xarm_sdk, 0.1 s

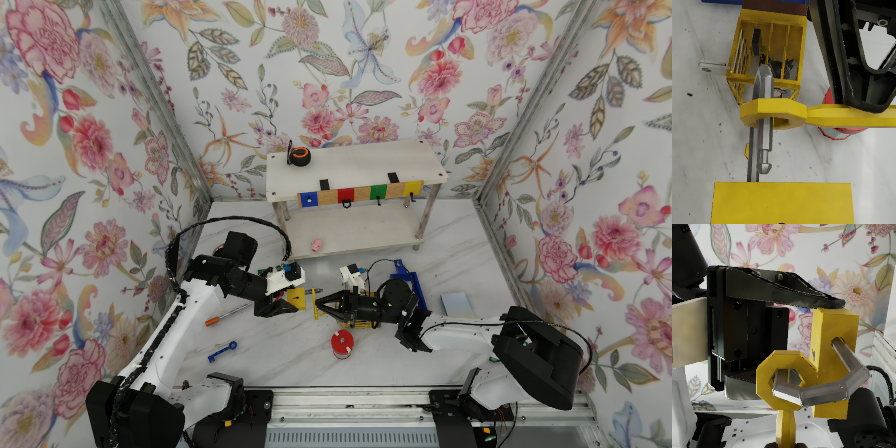R 182 75 224, 10 99 1, -2 1 -100, 7. L 202 147 207, 6 -70 -71, -99 -15 6, 54. Camera -110 31 878, 64 1 -77, 0 -100 -1
right.set_servo_cartesian([182.2, 75.4, 223.7, -89.3, 1.0, -5.8])
right.set_gripper_position(69)
left.set_servo_cartesian([202.5, 146.7, 206.9, 175.5, -44.4, -78.3])
left.set_gripper_position(499)

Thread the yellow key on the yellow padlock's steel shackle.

right.set_servo_cartesian([171.9, 76.0, 216.6, -88.3, 0.6, -6.2])
right.set_gripper_position(0)
left.set_gripper_position(126)
